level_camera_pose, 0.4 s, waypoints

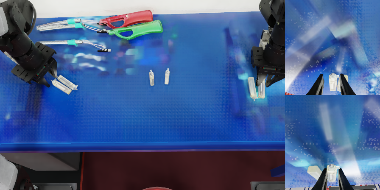R 280 688 319, -4 96 -29, 99 -1 -16, 21. L -280 682 337, 14 99 -9, 54 0 84, 29. Camera 702, -4 92 39, 100 5 0
R570672330496596471599499484021 L430671334514599491554500584029

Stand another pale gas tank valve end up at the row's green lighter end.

R570672330496596471599500484020 L435672332514599491552500585029
